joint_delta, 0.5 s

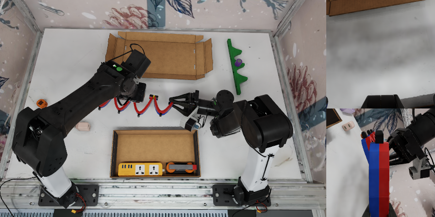R joints 17 119 35 83 -64 -69, 320 -55 112, 18 98 0, 38 -7 92, 18. L joints -34 107 88 -55 -7 -23, 346 87 113, 27 -5 -96, -19 -98 -1, 26. Camera -12 -4 847, 38 -2 -92, 0 -100 2

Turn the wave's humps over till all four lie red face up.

R500507515492499276482 L496510502499507502474
